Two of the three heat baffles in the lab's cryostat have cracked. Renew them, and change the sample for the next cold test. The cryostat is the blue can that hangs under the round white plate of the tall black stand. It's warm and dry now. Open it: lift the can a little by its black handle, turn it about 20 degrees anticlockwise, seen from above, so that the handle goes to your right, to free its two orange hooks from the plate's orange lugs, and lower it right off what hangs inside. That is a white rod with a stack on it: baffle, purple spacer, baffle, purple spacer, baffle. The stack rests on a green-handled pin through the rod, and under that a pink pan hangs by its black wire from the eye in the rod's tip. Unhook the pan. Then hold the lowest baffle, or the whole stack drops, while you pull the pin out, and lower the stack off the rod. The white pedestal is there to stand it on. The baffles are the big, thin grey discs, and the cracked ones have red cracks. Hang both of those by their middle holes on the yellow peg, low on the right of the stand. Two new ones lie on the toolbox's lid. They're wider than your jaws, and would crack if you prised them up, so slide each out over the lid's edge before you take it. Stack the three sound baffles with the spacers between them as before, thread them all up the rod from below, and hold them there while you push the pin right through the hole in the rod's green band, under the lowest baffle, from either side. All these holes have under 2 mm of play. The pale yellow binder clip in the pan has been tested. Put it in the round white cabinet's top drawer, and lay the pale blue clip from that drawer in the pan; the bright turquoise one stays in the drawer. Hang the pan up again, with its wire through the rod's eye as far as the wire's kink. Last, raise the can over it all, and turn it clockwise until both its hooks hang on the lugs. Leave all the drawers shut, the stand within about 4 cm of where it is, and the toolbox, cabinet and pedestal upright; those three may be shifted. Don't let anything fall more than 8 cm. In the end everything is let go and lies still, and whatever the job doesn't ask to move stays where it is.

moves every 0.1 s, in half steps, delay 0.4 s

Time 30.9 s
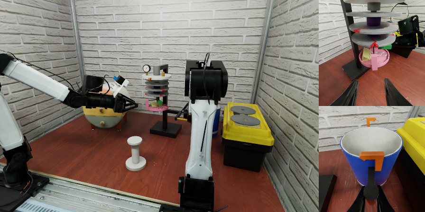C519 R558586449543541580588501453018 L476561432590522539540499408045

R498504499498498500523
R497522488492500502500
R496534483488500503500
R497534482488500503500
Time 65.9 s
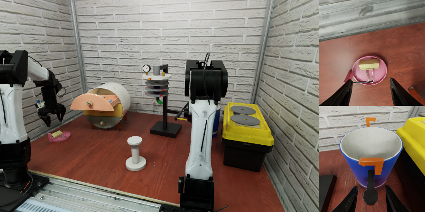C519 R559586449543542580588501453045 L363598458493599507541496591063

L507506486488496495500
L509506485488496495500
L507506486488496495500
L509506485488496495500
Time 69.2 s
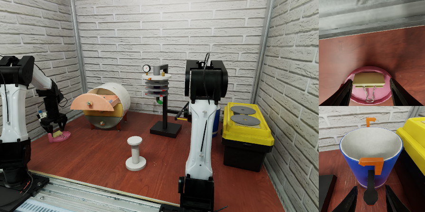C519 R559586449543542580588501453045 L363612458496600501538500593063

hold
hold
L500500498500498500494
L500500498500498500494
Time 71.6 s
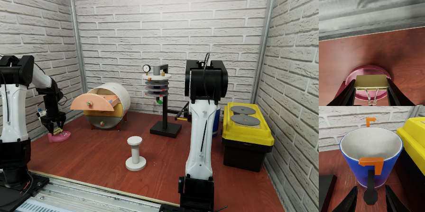C519 R559586449543542580588501453045 L362609460496600500538501593050

L513422495500516502500
L516420498505526503500
L521420501507534504500
L522418505512538505500
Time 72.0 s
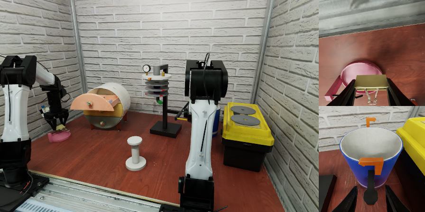C519 R559586449543542580588501453045 L364605463497600498538503592050

L522418507512540505500
L523422502512540505500
L521424503512540507500
L523424500512540507500
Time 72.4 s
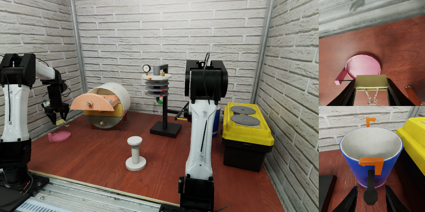C519 R559586449543542580588501453045 L366597464496600498546503589050

L523422502512540507500
L521420503514540507500
L521422503514540507500
L521422501514538507500
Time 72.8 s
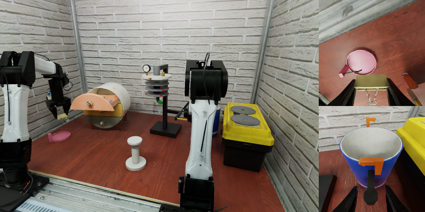C519 R559586449543542580588501453045 L369589465496600502561501580050

L523424500514538507500
L525424500516540506500
L525424500516540506500
L525424502516540506500
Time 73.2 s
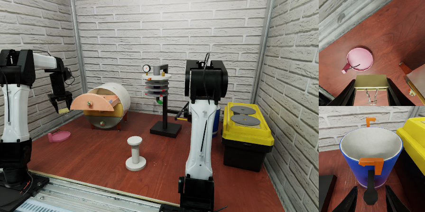C519 R559586449543542580588501453045 L373582466495600507573499568050

L527424501516538506500
L529428501516538506500
L531430498516538506500
L531430498518540506500
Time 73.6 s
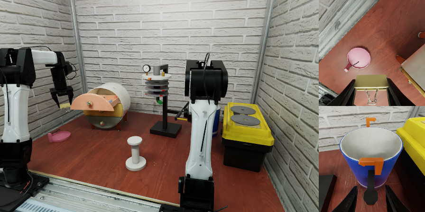C519 R559586449543542580588501453045 L376574467495599511584498555050

L531430498517538504500
L531432498519538503500
L535432499519538503500
L539434500519540503500
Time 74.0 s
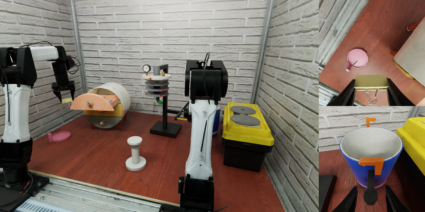C519 R559586449543542580588501453045 L380568468496599515591498540050

L542436502521538503500
L540442502521536501500
L541448500519536501500
L548444500521538501500
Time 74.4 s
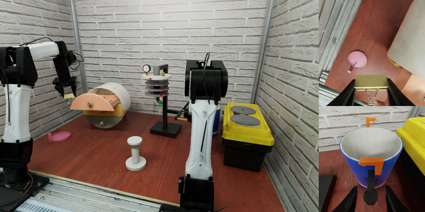C519 R559586449543542580588501453045 L384562468497598520597498525050

L548444502523536500500
L548450502523534500500
L549454500523536500500
L558454500525538500500
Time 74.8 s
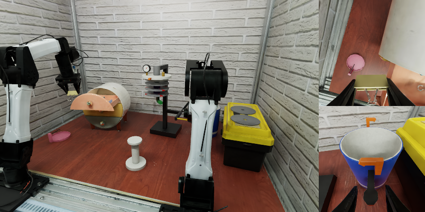C519 R559586449543542580588501453045 L389558469499597524600498510050

L560456499525536500500
L555462498522532498500
L556474492518532499500
L559482487516532500500
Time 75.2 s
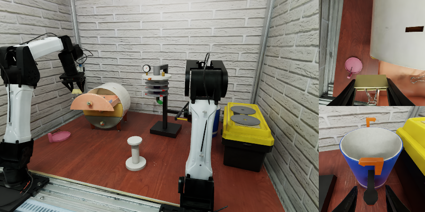C519 R559586449543542580588501453045 L395556469502596527600499494050

L558490483512530499500
L554490484510526499500
L537504491502520500500
L525514492497514503500
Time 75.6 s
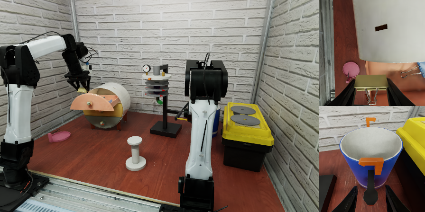C519 R559586449543542580588501453045 L403554467506595530598501479050

L516518496495510503500
L512528499491508504500
L511532503491506504500
L510528506495506503500
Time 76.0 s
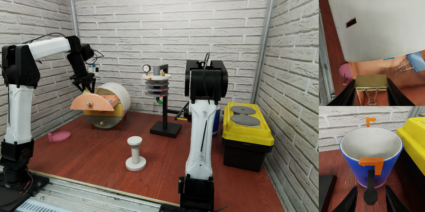C519 R559586449543542580588501453045 L410556465508596528595501469050

L510520506496506501500
L509516504
L509518504502506500500
L509520502502506500500
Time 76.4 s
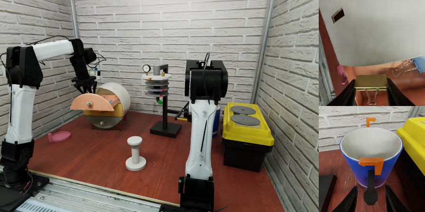C519 R559586449543542580588501453045 L411561464506597522595501467050

L510518506504506499500
L510504508508506498500
L511498510510506498500
L510494508508506498500
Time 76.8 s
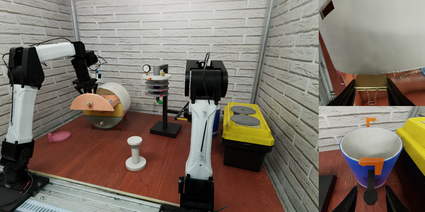C519 R559586449543542580588501453045 L411564464505598519594501467050

L510490506508506498500
L510490506508506498500
L510490506508506498500
L509490504508504498500
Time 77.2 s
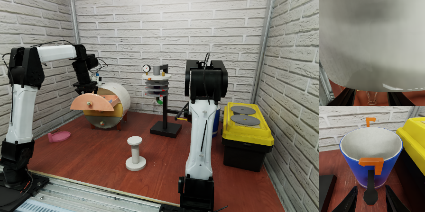C519 R559586449543542580588501453045 L411567464505598518594501467050

L507490504508502498500
L502492501506502499500
L500492502
L498494500
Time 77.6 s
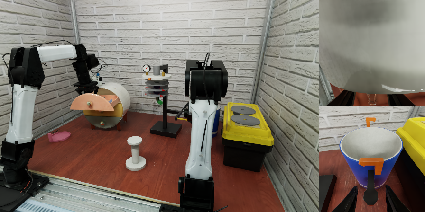C519 R559586449543542580588501453045 L411567464505598518594502466050

L498494499
L497494497
L497496497
hold
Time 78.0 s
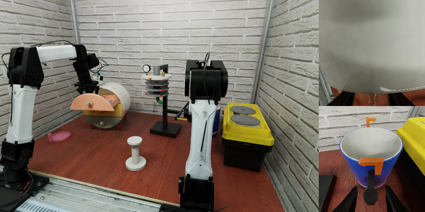C519 R559586449543542580588501453045 L412566465506598520594502465050

hold
hold
hold
hold
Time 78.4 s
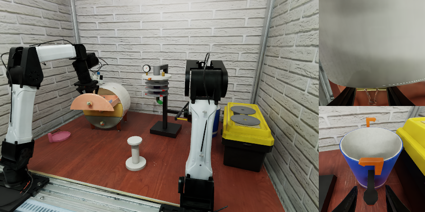C519 R559586449543542580588501453045 L412565465506597522593502465050

hold
hold
hold
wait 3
L500500500500500500514
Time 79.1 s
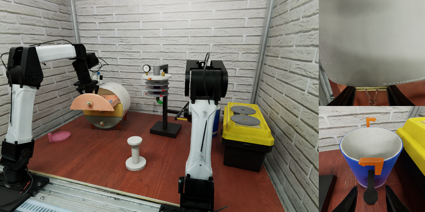C519 R559586449543542580588501453045 L412566465506598521593502465050

L500500500500500500512
L500500500500500500508
hold
hold
hold
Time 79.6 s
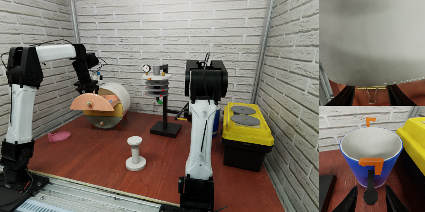C519 R559586449543542580588501453045 L412566464506598521593502465053

L502484501509500496500
L502468501518500491500
L505462495520510491500
L508460492518518489500
L516474498512526491500
L521494501505530495500
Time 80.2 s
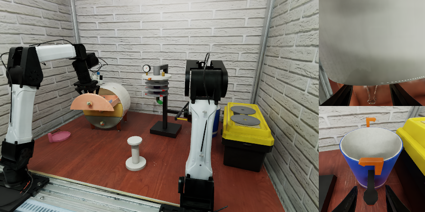C519 R559586449543542580588501453045 L412565464506597522593502465062

L521506503501532496500
L522506505501534496500
L522506505501536496500
L522506507500536494500
